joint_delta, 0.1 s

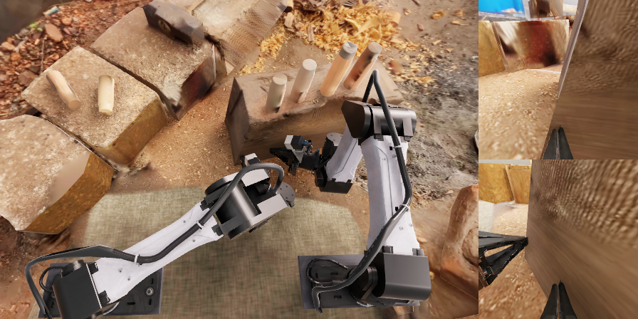R joints -6 175 62 80 -69 -33, 367 -130 49, 39 90 -19, 92 -40 2, 0. L joints -61 178 84 58 -79 -33, 343 -32 46, 94 34 -10, 33 -94 -3, 0. Camera 53 -4 784, 37 -2 -93, -3 -100 1

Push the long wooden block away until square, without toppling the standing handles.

R506494532515534502500 L523498530515556505500
